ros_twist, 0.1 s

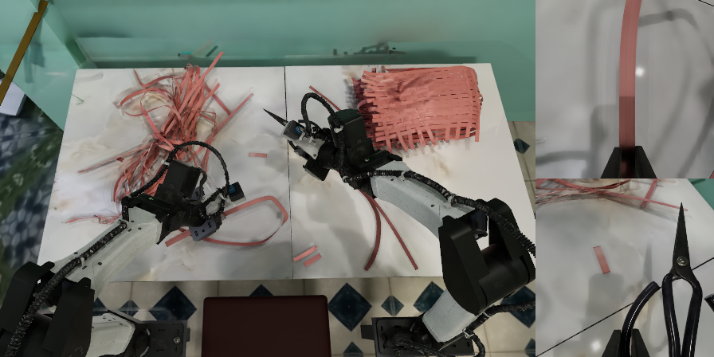R 411 -54 91, 46 57 -68, 86 -48 18, 8. L 267 135 46, 19 -46 -87, -92 -40 1, 11. Camera 29 28 888, 36 -1 -93, -1 -100 0

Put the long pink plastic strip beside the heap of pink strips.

right_twist: {linear: {x: 0.085, y: 0.014, z: -0.054}, angular: {x: 0.03, y: -0.04, z: -0.04}}
right_gripper: {position: 0.000}
left_twist: {linear: {x: 0.000, y: -0.001, z: -0.014}, angular: {x: 0.00, y: 0.00, z: 0.00}}
left_gripper: {position: 0.004}
